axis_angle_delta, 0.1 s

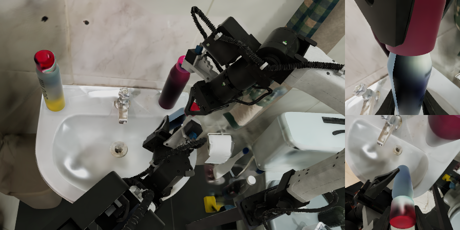R 266 -94 187, 10 30 -95, 18 -94 -28, 30. L 276 -64 104, 82 -55 -17, -57 -75 -34, 35. Camera 46 194 701, 36 -38 -85, -35 -90 26

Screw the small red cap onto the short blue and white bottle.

right position: 0.0 -0.1 -0.1; rotation: 0.08 0.28 -0.96 9.3; gripper: 0.0
left position: 0.1 0.1 0.2; rotation: -0.93 -0.02 0.37 0.9; gripper: 0.0
